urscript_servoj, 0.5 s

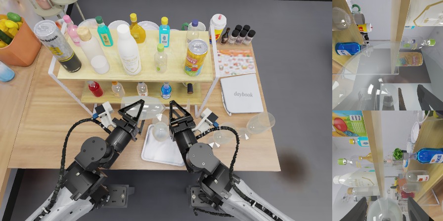R joints 51 47 33 13 30 91, 263 -44 317, 93 35 -2, -2 -1 -100, 57. L joints -38 41 32 8 -6 -90, 257 50 321, 85 -53 -2, 2 -1 100, 76. Camera 46 -16 828, 38 -1 -93, 1 -100 2
servoj([0.8845, 0.8156, 0.5673, 0.2220, 0.5183, 1.5796]) # right
rq_move(100) # right
servoj([-0.6670, 0.7151, 0.5559, 0.1370, -0.1065, -1.5734]) # left
rq_move(47) # left

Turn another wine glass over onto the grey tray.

servoj([0.8863, 0.8174, 0.5667, 0.2321, 0.5264, 1.5766]) # right
rq_move(101) # right
servoj([-0.6670, 0.7151, 0.5560, 0.1311, -0.1031, -1.5734]) # left
rq_move(66) # left
